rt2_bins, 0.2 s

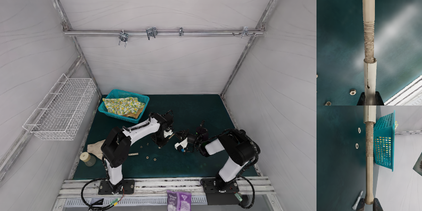R 298 -64 82, 48 83 -28, 24 18 95, 10. L 210 42 92, -14 -9 -99, -72 -68 17, 11. Camera -126 68 882, 65 -2 -76, -2 -100 1

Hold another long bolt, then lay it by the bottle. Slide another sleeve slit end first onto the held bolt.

0 128 128 128 128 128 127 255 131 126 128 128 128 128 255
